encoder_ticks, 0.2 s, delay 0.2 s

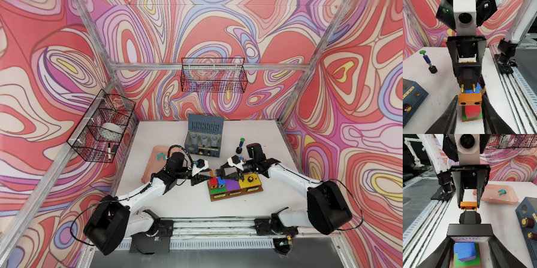R joints 22 79 43 -14 -67 -48, 213 -51 176, -11 95 -29, 99 11 -1, 52. L joints -32 69 31 12 50 21, 202 23 182, 8 -95 -29, -100 -9 -1, 33. Camera -121 64 886, 64 -1 -77, -1 -100 0
2303,2948,2533,1889,1287,1507,52,1679,2838,2402,2188,2612,2291,33

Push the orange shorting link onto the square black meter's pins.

2303,2948,2533,1889,1287,1507,36,1678,2837,2408,2190,2605,2292,18
